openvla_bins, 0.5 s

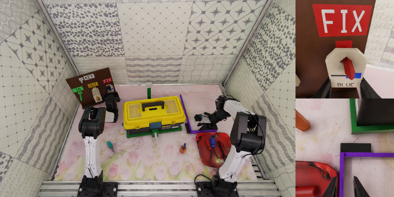R 325 178 911, -52 58 63, -8 -77 64, 29. L -268 -50 1069, -27 -69 68, 96 -23 15, 45. Camera 895, -2 -62 -78

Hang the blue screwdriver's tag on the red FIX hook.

128 128 128 128 128 128 76 125 122 133 128 128 128 0
